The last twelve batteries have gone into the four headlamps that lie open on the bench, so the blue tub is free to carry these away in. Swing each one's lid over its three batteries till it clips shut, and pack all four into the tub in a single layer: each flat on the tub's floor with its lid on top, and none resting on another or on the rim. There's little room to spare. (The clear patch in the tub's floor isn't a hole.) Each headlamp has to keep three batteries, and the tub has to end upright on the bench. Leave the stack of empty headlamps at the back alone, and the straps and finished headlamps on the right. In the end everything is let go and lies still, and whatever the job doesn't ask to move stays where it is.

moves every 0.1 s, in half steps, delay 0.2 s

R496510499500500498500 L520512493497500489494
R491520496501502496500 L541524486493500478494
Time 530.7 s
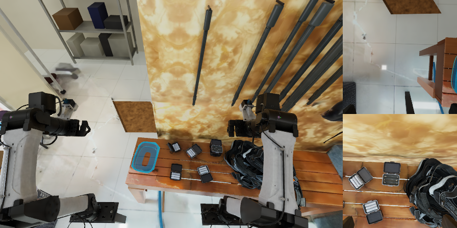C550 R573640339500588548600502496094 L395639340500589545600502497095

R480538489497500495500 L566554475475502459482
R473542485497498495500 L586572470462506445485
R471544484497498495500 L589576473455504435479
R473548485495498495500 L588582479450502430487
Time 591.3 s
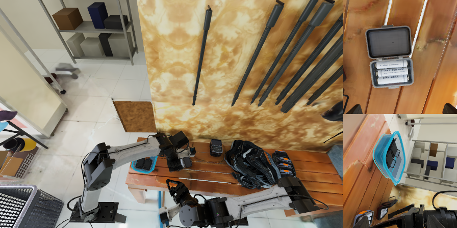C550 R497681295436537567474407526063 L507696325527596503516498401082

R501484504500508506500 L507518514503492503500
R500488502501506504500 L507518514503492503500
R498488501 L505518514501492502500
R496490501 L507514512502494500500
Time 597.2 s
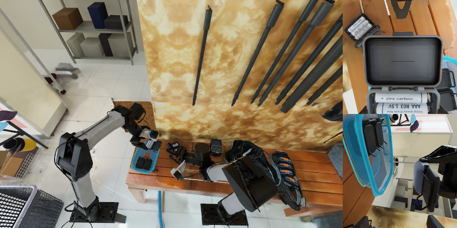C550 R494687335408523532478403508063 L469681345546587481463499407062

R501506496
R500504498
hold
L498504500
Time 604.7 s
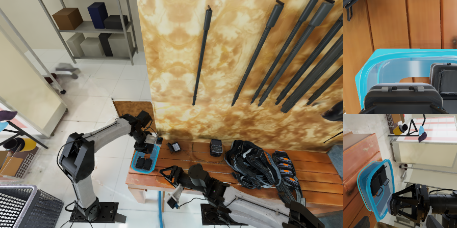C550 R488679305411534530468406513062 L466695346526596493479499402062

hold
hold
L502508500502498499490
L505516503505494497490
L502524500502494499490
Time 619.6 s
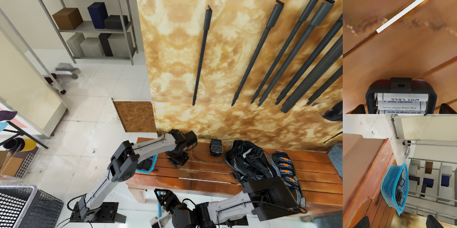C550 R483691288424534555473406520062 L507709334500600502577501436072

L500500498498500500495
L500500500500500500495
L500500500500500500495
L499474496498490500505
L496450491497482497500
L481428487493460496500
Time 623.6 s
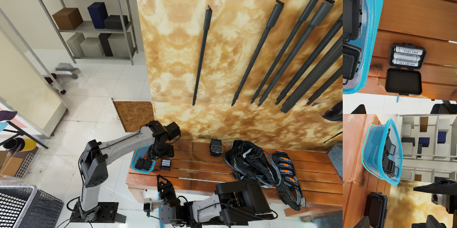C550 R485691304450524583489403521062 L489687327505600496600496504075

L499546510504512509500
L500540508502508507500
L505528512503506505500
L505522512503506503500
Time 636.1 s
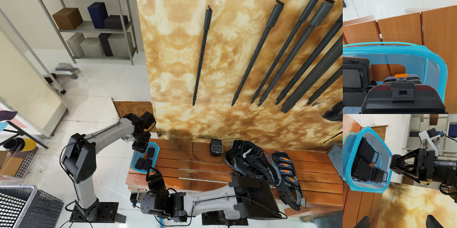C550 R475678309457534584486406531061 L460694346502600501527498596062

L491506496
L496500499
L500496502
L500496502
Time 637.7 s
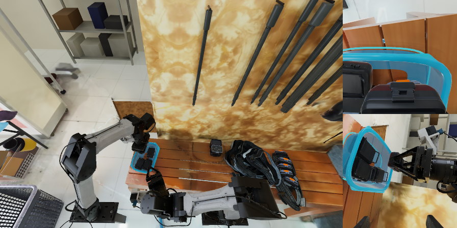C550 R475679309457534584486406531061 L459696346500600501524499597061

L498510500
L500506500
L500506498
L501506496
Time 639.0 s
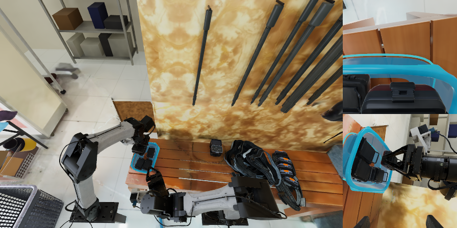C550 R475679309457534584486406531061 L458700345500600501525499597061

L507536504
L508536500
L504536499498500501490
L500534498495500503490
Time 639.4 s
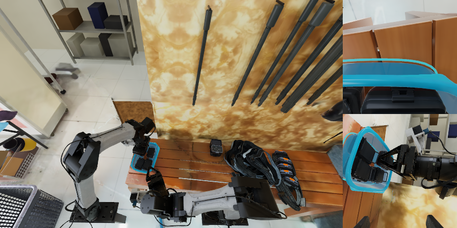C550 R475679309457534584486406531061 L459705346501600502525498597061

L500526498
L501518496
L501512496
L501510496
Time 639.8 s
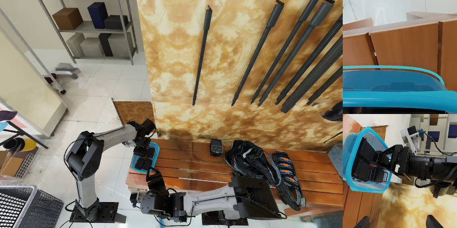C550 R475679309457534584486406531061 L459708346500600501525499597061

L501510496
L501510496
L501510496
L500506498
hold
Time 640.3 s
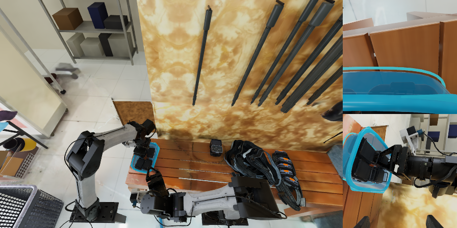C550 R475679309457534584486406531061 L459709346500600501525499597061

hold
hold
hold
L502500499500500500514
L502500499500500500506
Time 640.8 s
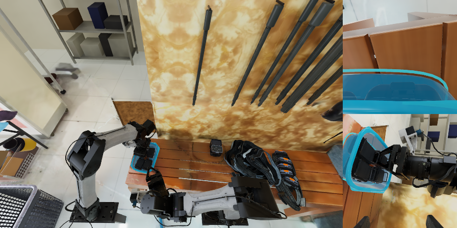C550 R475679309457534584486406531061 L458710346500600500525500597061

hold
L496500499
hold
hold
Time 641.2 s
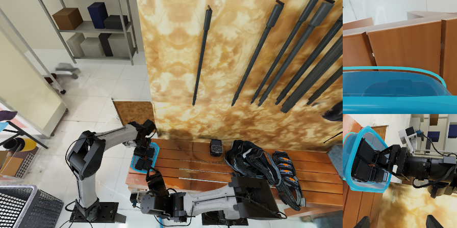C550 R475679309457534584486406531061 L459710346500600501525499597067

hold
L500480502502500500500
L501458504502500499500
L501446504
L500438502
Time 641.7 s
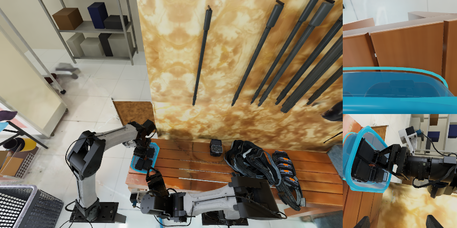C550 R475679309457534584486406531061 L459709345500600500525500597067

L499432498502500499500
L497422495
L497406497504500499506
L495396495504500499506
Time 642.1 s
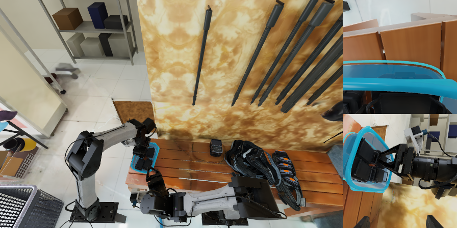C550 R475679309457534584486406531061 L458705345498600497525503597067

L487392484504500499505
L480394474
L480410474505500497500
L485426484507500496500
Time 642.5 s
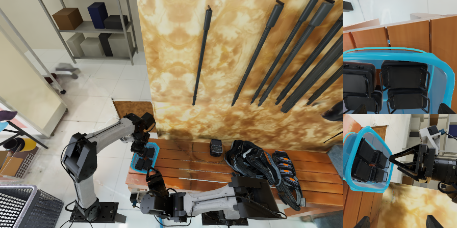C550 R475679309457534584486406531061 L458693344498600498525503597074

L493448494507500496500
L498464500505500497500
L501470504507500496500
L503472505507500496500
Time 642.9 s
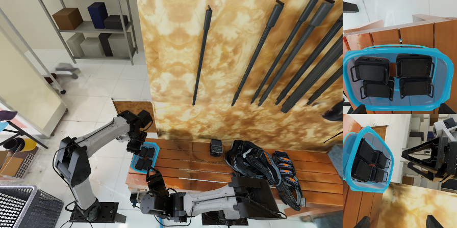C550 R475679309457534584486406531061 L456686341498600497525503597074

L503476505507500496500
L503476505507500496500
L501476504507500496500
L501480504507500496500
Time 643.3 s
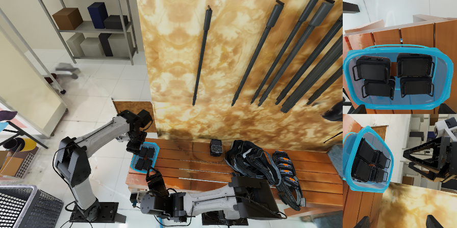C550 R475679309457534584486406531061 L456685341498600497525503597074

L501488502
hold
hold
L500504502
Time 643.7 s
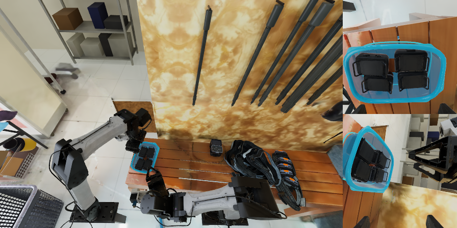C550 R475679309457534584486406531061 L456682341500600500525499597074

L500504502
L500504502
L500504502
L500504502
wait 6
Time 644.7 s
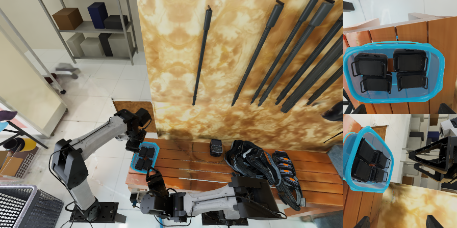C550 R475679309457534584486406531061 L456682341501600501525499597074

hold
hold
hold
hold
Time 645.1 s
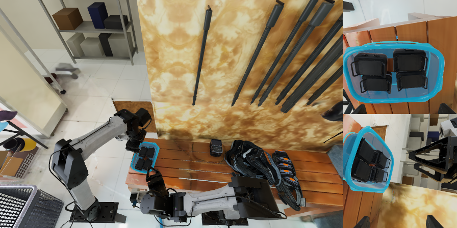C550 R475679309457534584486406531061 L456682341501600501525499597074

hold
hold
hold
hold
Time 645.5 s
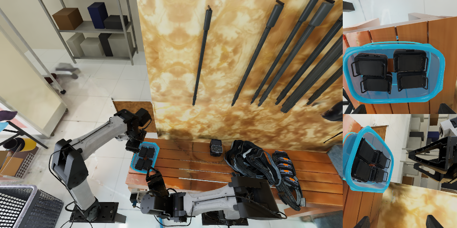C550 R475679309457534584486406531061 L456682341500600501525499597074

hold
hold
hold
hold
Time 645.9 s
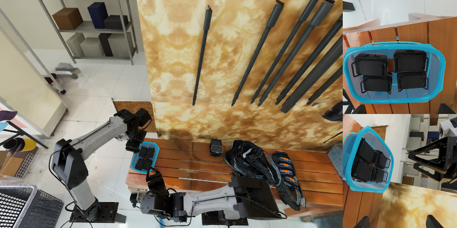C550 R475679309457534584486406531061 L456682341500600501525499597074

done
